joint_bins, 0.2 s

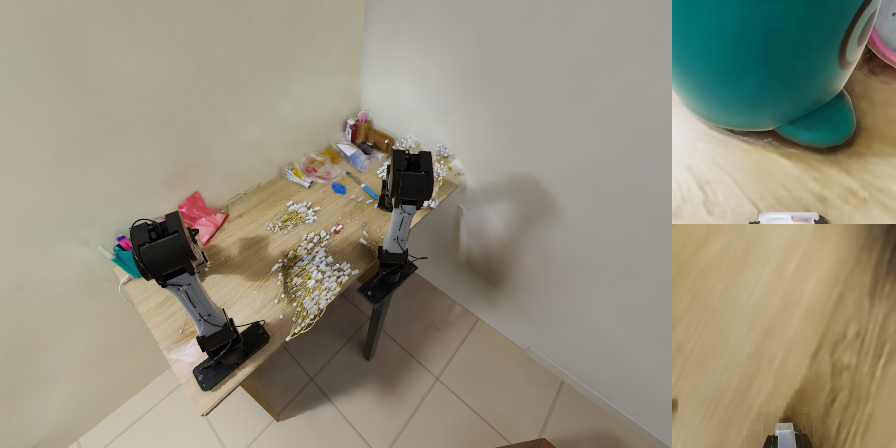R joints -49 89 35 -9 7 13, 251 -447 14, 31 -35 -88, -75 -66 0, 9. L joints -11 102 33 22 -26 -25, 366 349 13, 58 47 -66, 63 -78 -1, 24. Camera -354 126 829, 59 -31 -75, -47 -88 0

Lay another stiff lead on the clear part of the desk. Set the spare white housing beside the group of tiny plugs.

128 128 128 128 128 128 8 128 126 127 127 128 127 49
